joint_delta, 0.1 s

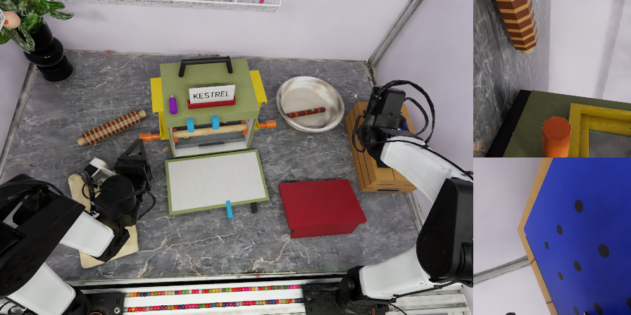R joints -7 96 57 -1 35 118, 419 -456 131, 53 -65 -54, -33 43 -84, 40. L joints -29 103 14 78 -25 -95, 355 187 83, 98 -6 -19, 19 1 98, 40. Camera 12 22 734, 44 -10 -89, -5 -99 9

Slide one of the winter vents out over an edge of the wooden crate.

R433507516501506495501 L500500500500500500499
